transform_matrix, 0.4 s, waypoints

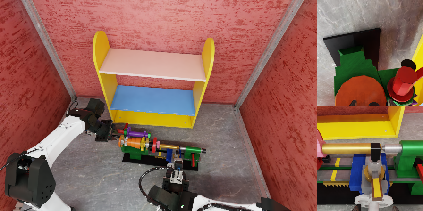R 217 -119 148, 92 -8 -38, -8 -100 1, 34. L 356 176 163, 20 -42 -88, 96 -7 25, 31. Camera -60 -33 882, 66 0 -75, 4 -100 3
right matrix: 0.381 -0.078 0.921 0.217 -0.020 -0.997 -0.076 -0.119 0.924 0.010 -0.381 0.148; gripper: 0.034
left matrix: 0.172 0.965 0.200 0.356 0.904 -0.074 -0.422 0.176 -0.392 0.253 -0.884 0.163; gripper: 0.031

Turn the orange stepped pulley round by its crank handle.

right matrix: 0.381 -0.078 0.921 0.217 -0.021 -0.997 -0.076 -0.119 0.925 0.010 -0.381 0.148
left matrix: 0.172 0.964 0.201 0.356 0.903 -0.072 -0.423 0.175 -0.394 0.254 -0.883 0.162; gripper: 0.000
